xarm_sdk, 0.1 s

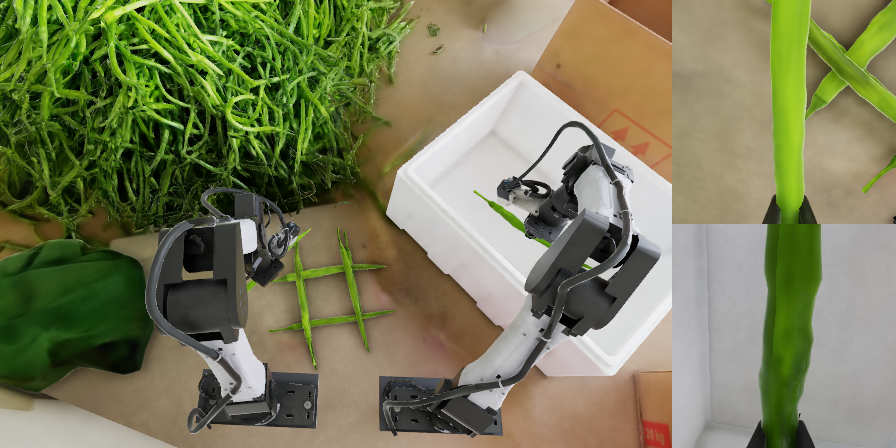R 359 -383 190, -4 2 -100, 80 -60 -4, 14. L 272 207 111, -2 1 -100, -65 -76 1, 8. Camera 46 23 1030, 35 2 -94, 3 -100 -1
right.set_servo_cartesian([359.3, -383.5, 189.6, -177.6, 0.5, 53.0])
right.set_gripper_position(132)
left.set_servo_cartesian([271.7, 206.7, 111.4, 179.6, 1.0, -40.4])
left.set_gripper_position(78)

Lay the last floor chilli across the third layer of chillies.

right.set_servo_cartesian([363.3, -373.5, 228.6, -178.8, 0.2, 55.9])
right.set_gripper_position(84)
left.set_servo_cartesian([286.1, 137.8, 104.4, 179.6, 0.8, -64.5])
left.set_gripper_position(46)
